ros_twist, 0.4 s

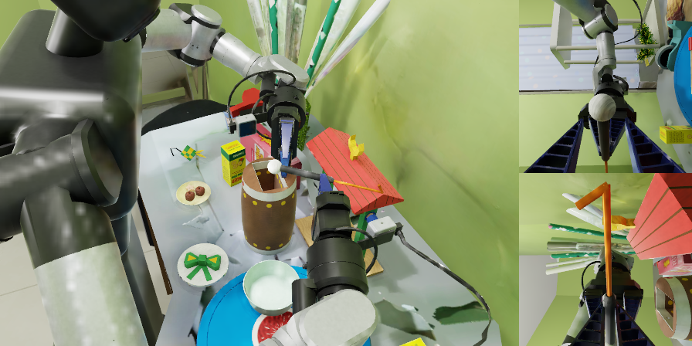R 391 -81 330, 27 96 7, 2 7 -100, 13. L 328 -24 329, -31 -95 0, 0 0 -100, 46. Camera 169 -611 851, 14 73 -67, 98 -19 0

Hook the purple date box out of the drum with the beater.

right_twist: {linear: {x: 0.000, y: 0.000, z: 0.000}, angular: {x: 0.00, y: 0.00, z: 0.00}}
right_gripper: {position: 0.000}
left_twist: {linear: {x: -0.005, y: -0.012, z: 0.000}, angular: {x: 0.00, y: 0.00, z: 0.00}}
left_gripper: {position: 0.045}
